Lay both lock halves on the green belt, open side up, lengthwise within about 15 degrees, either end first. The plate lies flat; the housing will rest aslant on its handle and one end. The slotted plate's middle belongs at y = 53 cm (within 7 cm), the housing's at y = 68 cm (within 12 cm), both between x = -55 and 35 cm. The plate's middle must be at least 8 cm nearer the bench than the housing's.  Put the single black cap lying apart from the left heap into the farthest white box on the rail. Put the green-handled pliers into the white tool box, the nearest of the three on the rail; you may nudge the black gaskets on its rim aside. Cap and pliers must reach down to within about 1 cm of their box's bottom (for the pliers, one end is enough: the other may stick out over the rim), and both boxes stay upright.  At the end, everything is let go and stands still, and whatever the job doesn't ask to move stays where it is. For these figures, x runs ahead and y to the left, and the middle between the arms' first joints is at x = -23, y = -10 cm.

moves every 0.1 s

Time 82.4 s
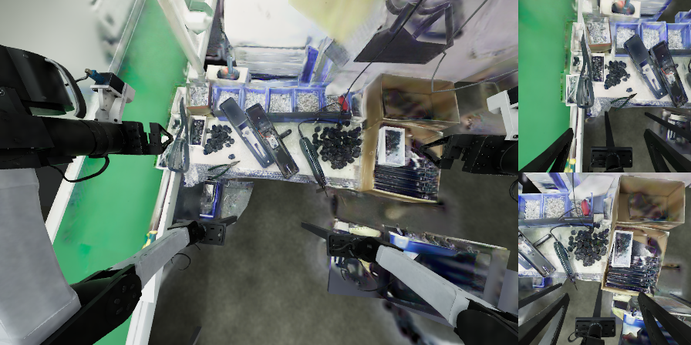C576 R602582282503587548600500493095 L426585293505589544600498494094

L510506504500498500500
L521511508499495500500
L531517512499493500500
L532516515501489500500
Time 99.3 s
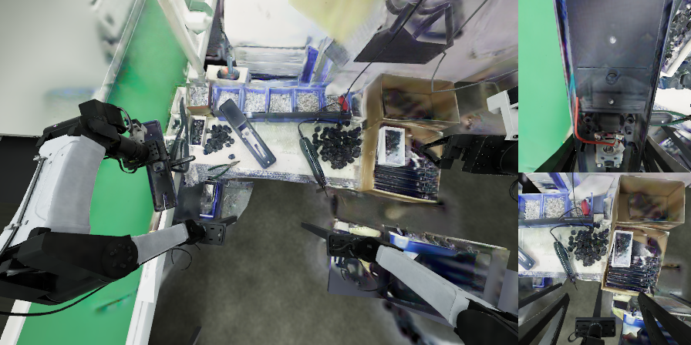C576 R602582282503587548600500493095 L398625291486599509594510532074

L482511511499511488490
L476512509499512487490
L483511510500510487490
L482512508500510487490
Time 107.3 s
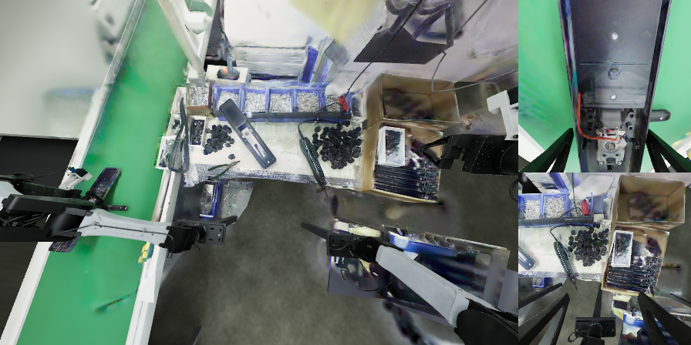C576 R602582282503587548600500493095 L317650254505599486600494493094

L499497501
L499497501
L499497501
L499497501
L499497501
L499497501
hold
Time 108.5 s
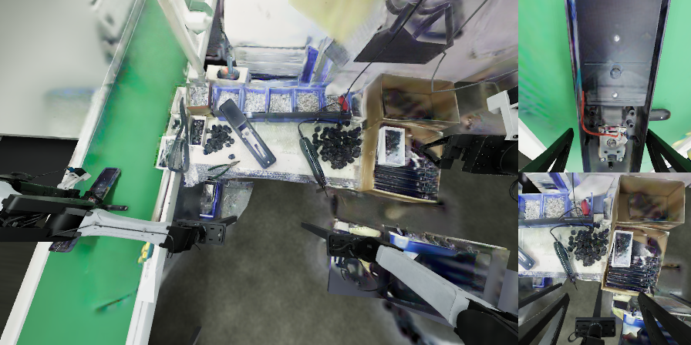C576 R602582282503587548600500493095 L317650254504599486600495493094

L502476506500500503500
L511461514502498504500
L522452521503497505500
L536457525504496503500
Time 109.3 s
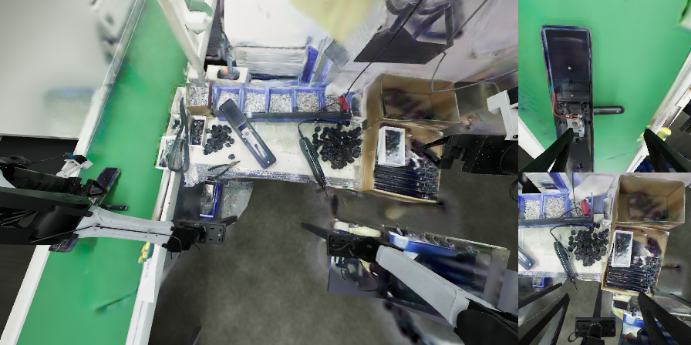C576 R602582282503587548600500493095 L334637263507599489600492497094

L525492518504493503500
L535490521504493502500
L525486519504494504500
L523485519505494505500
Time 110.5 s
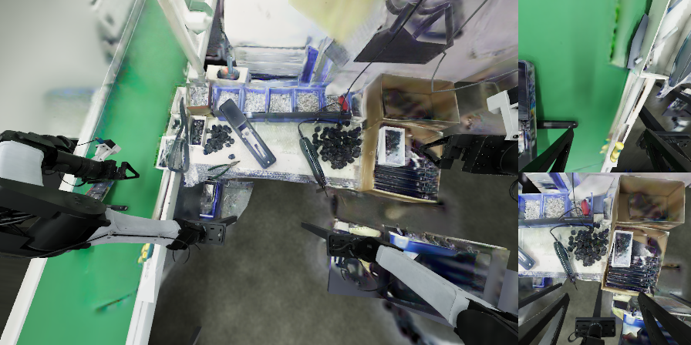C576 R602582282503587548600500493095 L365634277510599496599490509094

L527492519506492504500
L536494519506492503500
L527492517505494503500
L525491517506493504500
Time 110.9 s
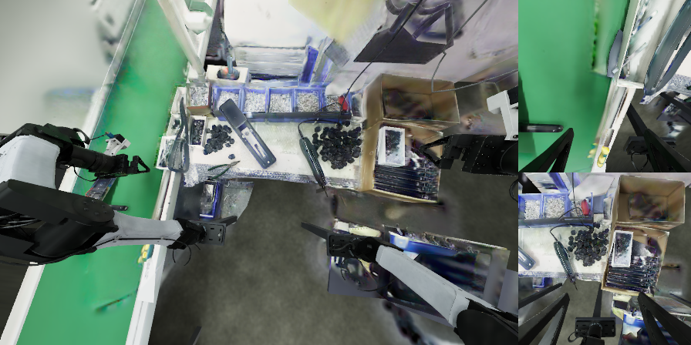C576 R602582282503587548600500493095 L375634282510599498599490512094

L527493518506492504500
L535494518506491503500
L527493516506493503500
L526492517507492503500
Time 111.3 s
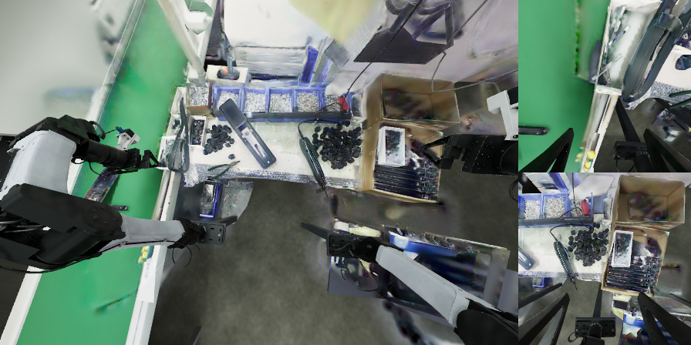C576 R602582282503587548600500493095 L386633287510600501598490516094

L528494517507491503500
L535494519506491502500
L527494517506493502500
L525494517507492502500
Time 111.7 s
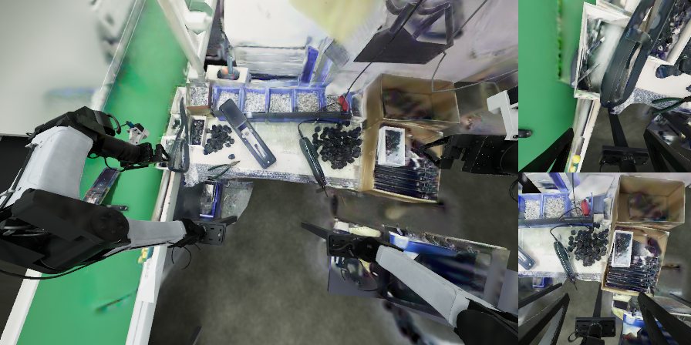C576 R602582282503587548600500493095 L396632292509599504597490520094

L528495516506491502500
L535494519507491502500
L527493516506493502500
L525494516507492502500
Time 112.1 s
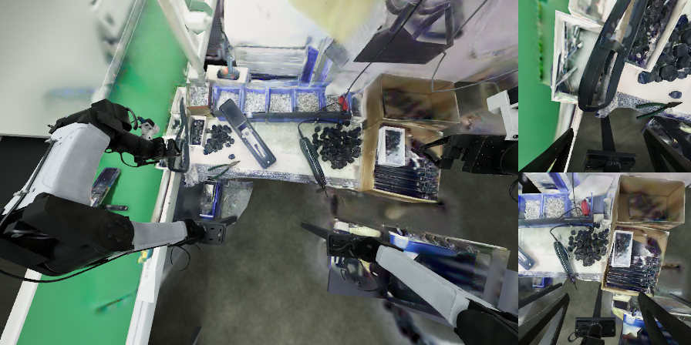C576 R602582282503587548600500493095 L407631296509599506597490524094

L527495517507491502500
L534495519507491502500
L526494516507493502500
L524494516507491502500
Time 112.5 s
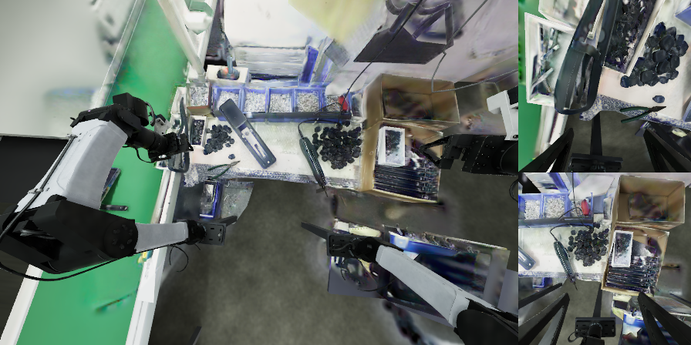C576 R602582282503587548600500493095 L417631300509599508595489528094

L525494517507490502500
L532493520507490503500
L525494516507493503500
L523493518507491503500
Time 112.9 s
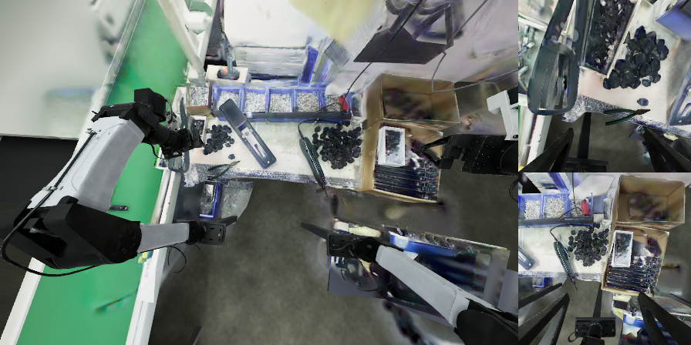C576 R602582282503587548600500493095 L429631304510599510594487531094

L524492521508490503500
L530491525509490503500
L523492523508493502500
L521494524508491502500
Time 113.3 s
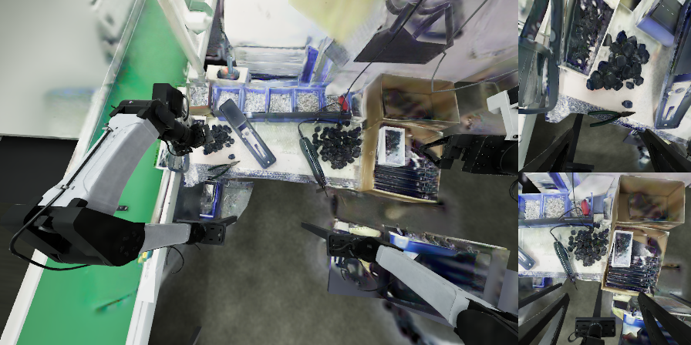C576 R602582282503587548600500493095 L439630307509599514593487535094

L524495525507490502500
L531495528508490503500
L525494524508493502500
L523494524508491502500
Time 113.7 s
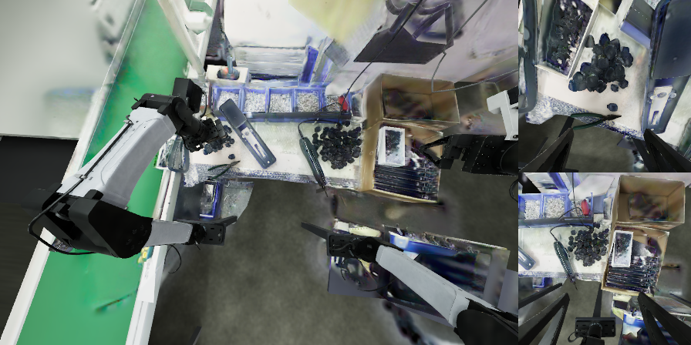C576 R602582282503587548600500493095 L449629312508598516591486539094

L524494525508491502500
L531493529508490502500
L525495523507493502500
L524496523508492502500
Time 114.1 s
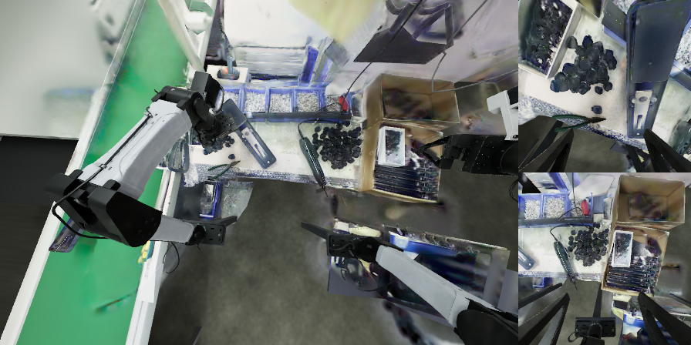C576 R602582282503587548600500493095 L459629317507598519589485543094

L525497524508491502500
L529497527509490502500
L525497524508492502500
L519500521508492502500
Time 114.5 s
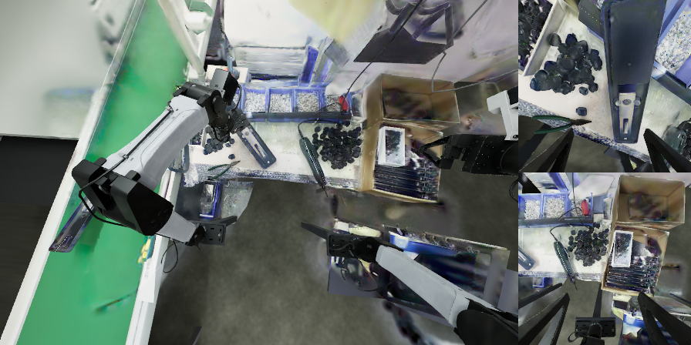C576 R602582282503587548600500493095 L468630321505597522587485547094

L513502520508492502500
L512504519507493502500
L512504518507495501500
L511502518507495501500
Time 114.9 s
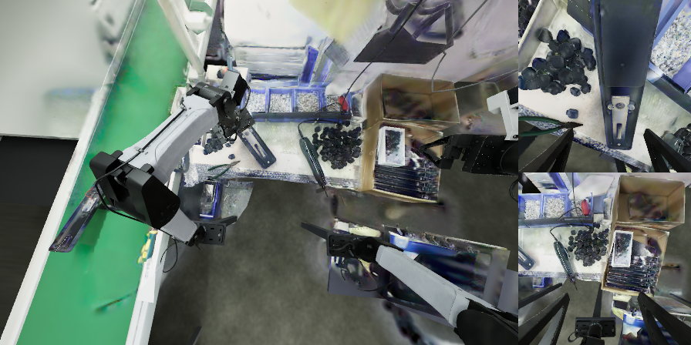C576 R602582282503587548600500493095 L472633323504597523585485550094

L509500517508496501500
L508498517508496501500
L507499516508496501500
L507499516507496501500
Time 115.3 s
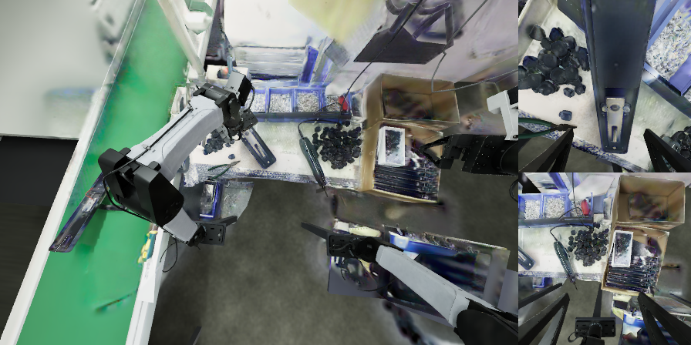C576 R602582282503587548600500493095 L475634325503597524584484552094

L507500515507497501500
L505498514507497502500
L503497512506498502500
L501496512506498502500
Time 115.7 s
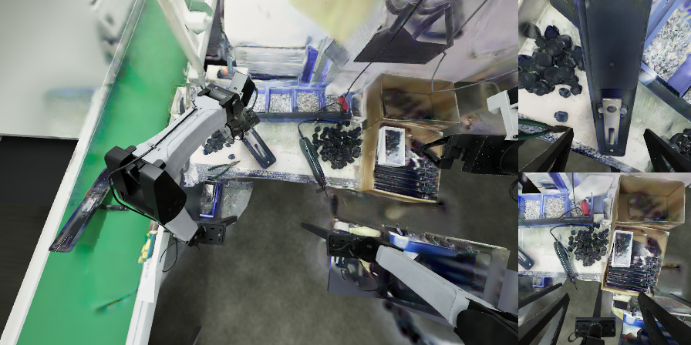C576 R602582282503587548600500493095 L476635326503597525584484552094

L500496511506498501500
L500496510506498502500
L500496510506498502500
L500497508505498501500
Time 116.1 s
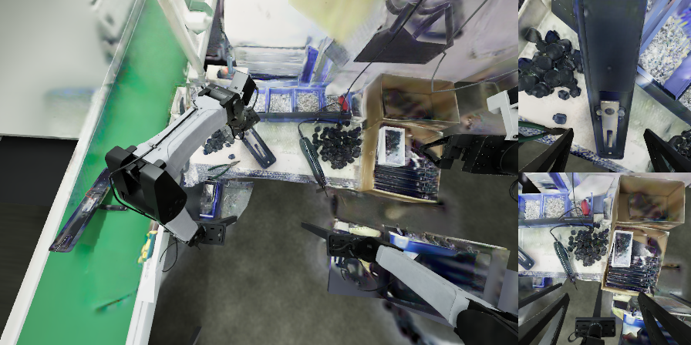C576 R602582282503587548600500493095 L476634327502596528583483553094

L500498506503499501500
L500498504
hold
hold
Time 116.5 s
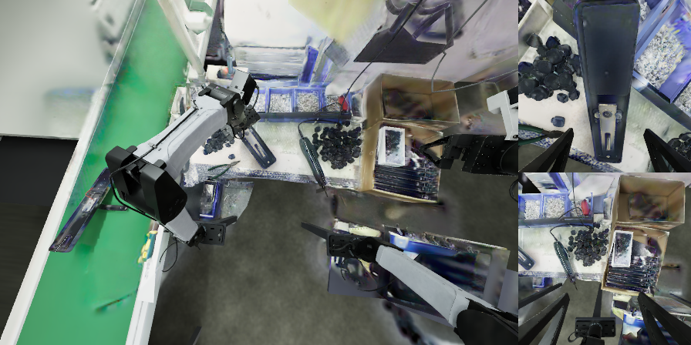C576 R602582282503587548600500493095 L476633329501595530583482553094

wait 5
L500506498500499498500
L500512497501498496500
L500518497502498495500
L501520496502498495500
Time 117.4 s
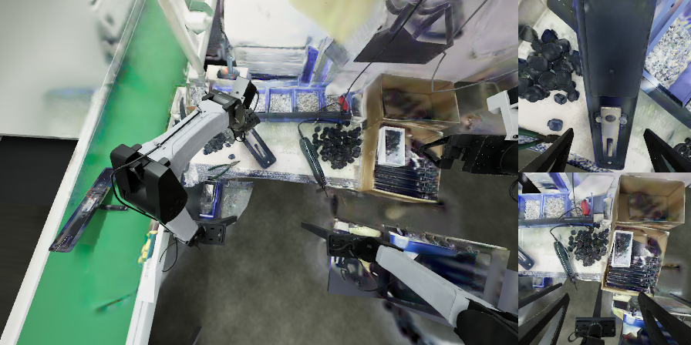C576 R602582282503587548600500493095 L476639328501596529582483554094

L503511501503499495500
L504505505504499495500
L505504505504499495500
L504508502502500497500
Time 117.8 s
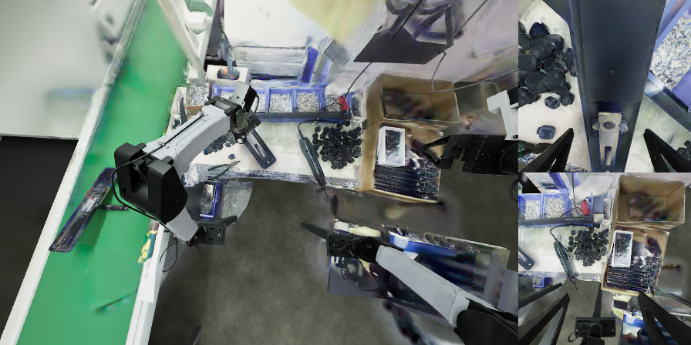C576 R602582282503587548600500493095 L477642329503595532581479555094

L503512500
L503513500
L502514498
L502516497
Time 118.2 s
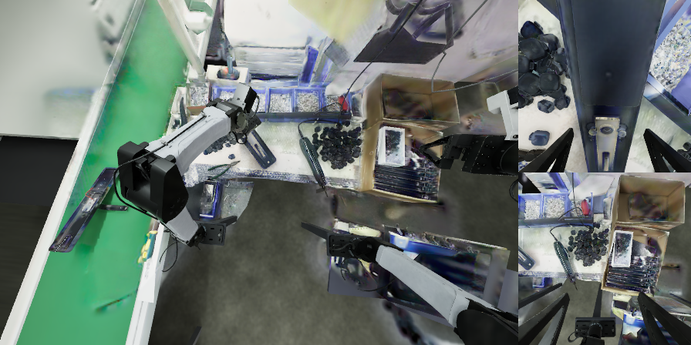C576 R602582282503587548600500493095 L478643331504594534581477554094

L502515498
L503515499
L503515499
L503513498
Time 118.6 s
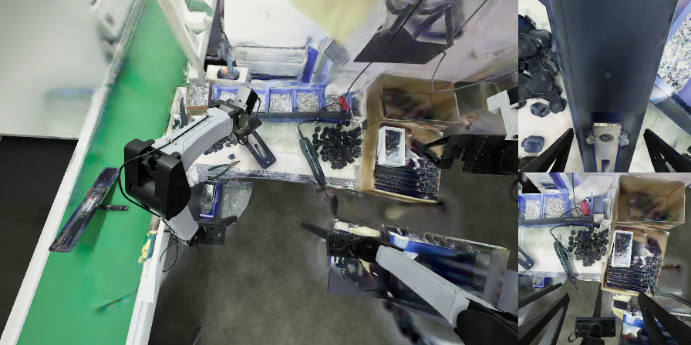C576 R602582282503587548600500493095 L478646331504594533581477554094

L502509498
L501507497
L500506497
L500506497
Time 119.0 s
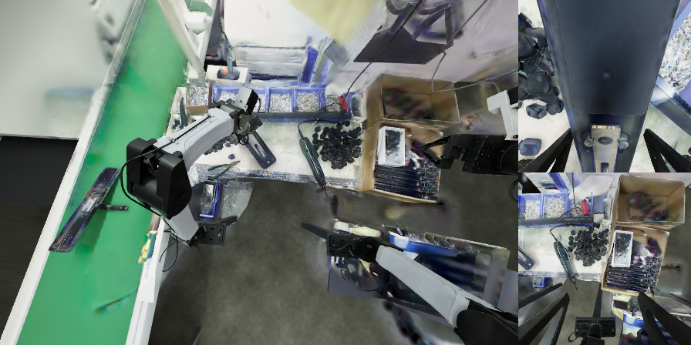C576 R602582282503587548600500493095 L479647332504594534581477554094

L500506496
L500506496
L500505496
L500502498
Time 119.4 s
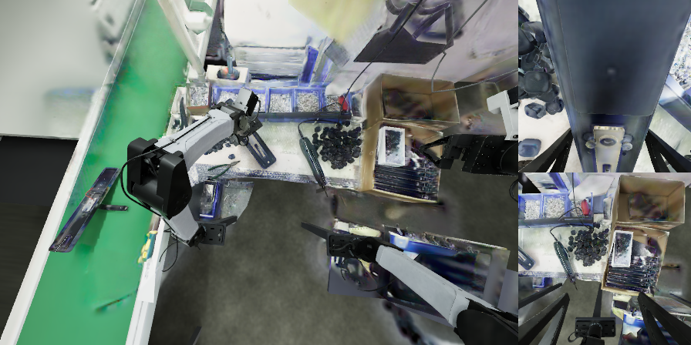C576 R602582282503587548600500493095 L479648331505594533581477554094

hold
hold
hold
L499500500500499500460
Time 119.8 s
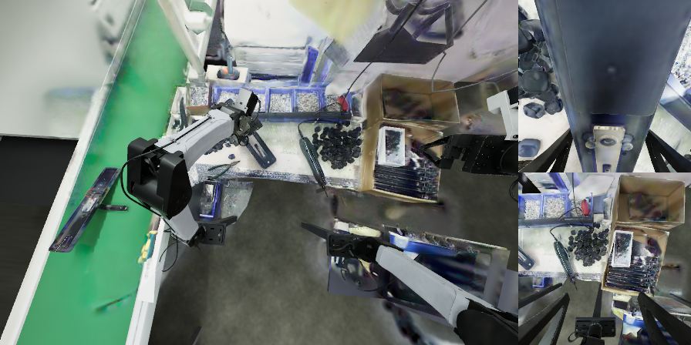C576 R602582282503587548600500493095 L479648330505594532581477554085

L499500500500499500460
L500499501500500500460
L500499501500500500460
L500499501500500500460
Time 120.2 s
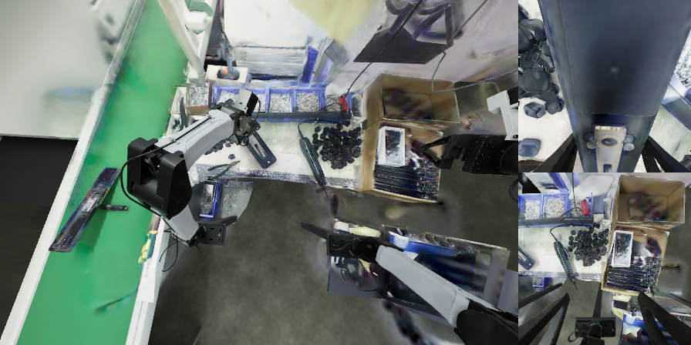C576 R602582282503587548600500493095 L479648330505595532581477554076

L499489497
L499478493
L498468489
L498458486
L500457490
L503456499506500497490
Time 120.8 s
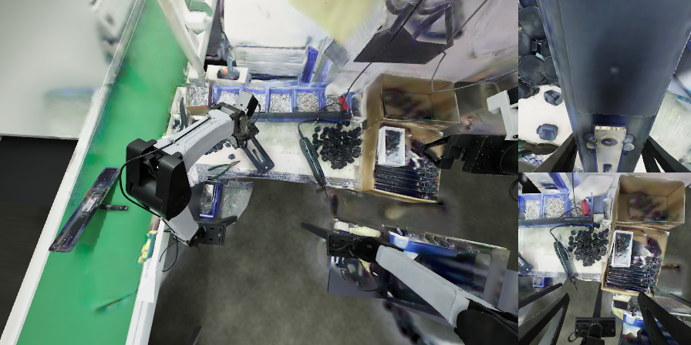C576 R602582282503587548600500493095 L476649324500597523581486556076

L506455508510500495490
L507456512511500494490
L508457513511500495490
L507458513511500495490
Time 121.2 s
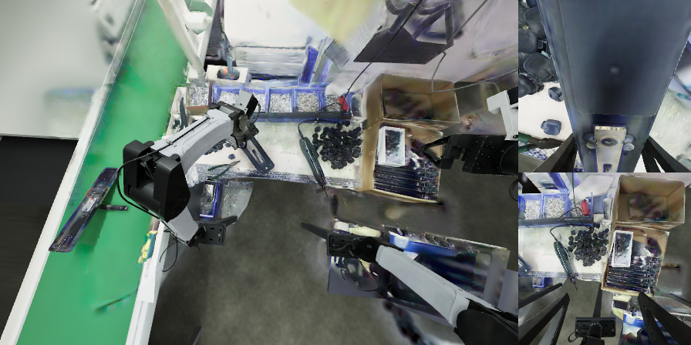C576 R602582282503587548600500493095 L476647323501597524581485557076

L507461513511500495490
L506469511509500496490
L504482507506500498490
L502496504
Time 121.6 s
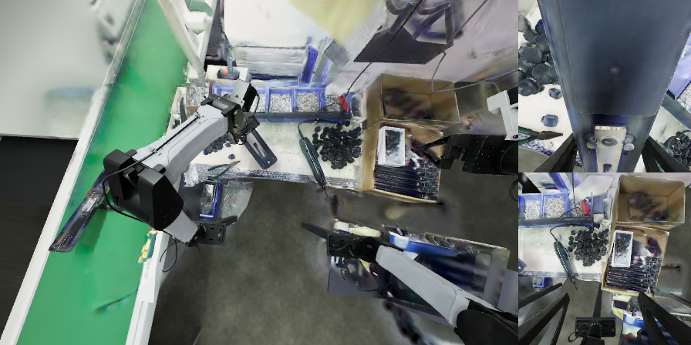C576 R602582282503587548600500493095 L478637326505595532580477555076

L500505501
L499506501
L498505501
L498505501
L499505501
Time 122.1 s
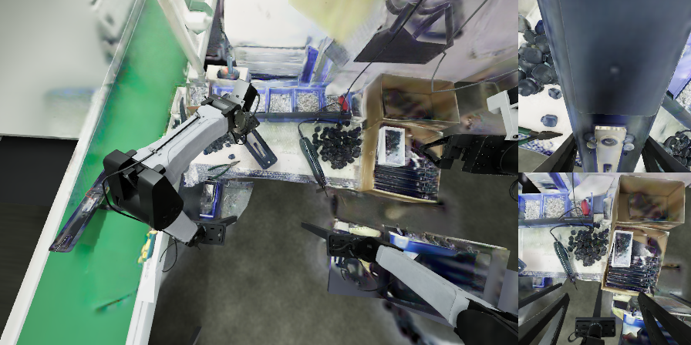C576 R602582282503587548600500493095 L479637327505594533580477555076

L499505501
L499506500
L499506499
L499506499
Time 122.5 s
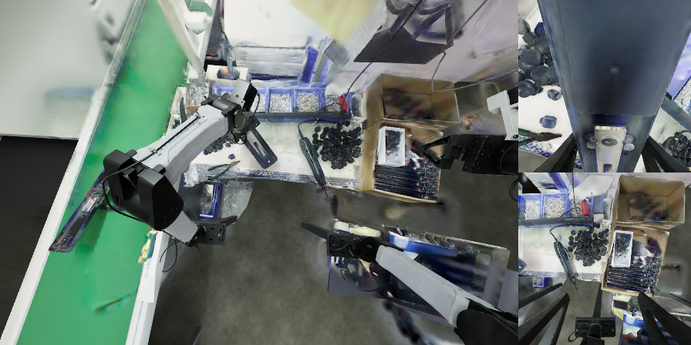C576 R602582282503587548600500493095 L479637327505594534580476554076

L499506498
L499505498
L499505499
L499504499
